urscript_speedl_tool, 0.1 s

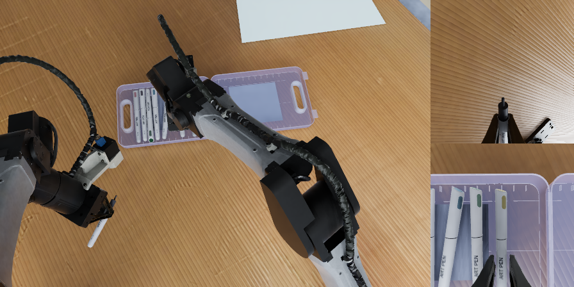R -51 777 404, -5 89 45, 99 -1 12, 18. L -198 705 168, 40 92 -4, 81 -37 -46, 11. Camera 798, 0 92 39, 100 0 0

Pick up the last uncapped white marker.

speedl(in_tool([0.038, 0.005, -0.094, 0.02, 0.01, -0.10]), a=5) # right
rq_move(207) # right
speedl(in_tool([0.037, 0.061, 0.028, -0.23, 0.15, -0.24]), a=5) # left
rq_move(255) # left
